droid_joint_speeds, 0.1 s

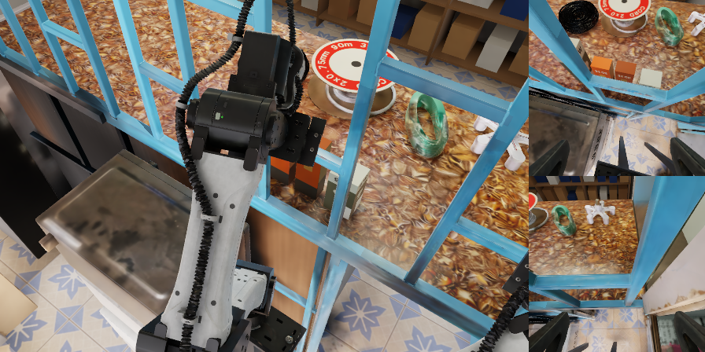R joints -42 39 65 -67 -33 -26, 188 -218 325, 83 -2 -55, -2 -100 0, 94. L joints 19 50 90 -86 3 5, 161 217 372, 67 18 -72, 24 -97 -2, 93. Camera -231 -22 828, 52 36 -78, 57 -82 0

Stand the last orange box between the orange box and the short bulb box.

done
